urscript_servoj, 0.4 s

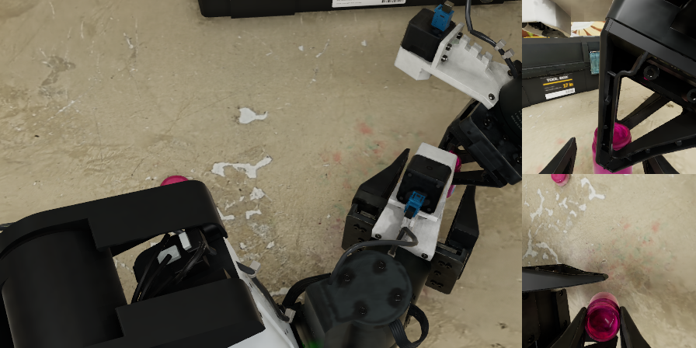R joints 10 89 61 -50 -28 -36, 288 -171 104, 9 50 -86, 78 -58 -25, 32. L joints -71 138 63 76 -43 1, 283 -162 89, 88 -47 2, -47 -88 -1, 59. Camera -112 1 716, 54 -1 -84, -2 -100 0
servoj([0.1763, 1.5577, 1.0678, -0.8697, -0.4841, -0.6345]) # right
rq_move(169) # right
servoj([-1.2387, 2.4009, 1.0949, 1.3256, -0.7493, 0.0170]) # left
rq_move(96) # left

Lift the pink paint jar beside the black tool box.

servoj([0.1764, 1.5577, 1.0733, -0.8705, -0.4841, -0.6346]) # right
rq_move(215) # right
servoj([-1.2400, 2.4078, 1.0960, 1.3325, -0.7450, 0.0205]) # left
rq_move(93) # left
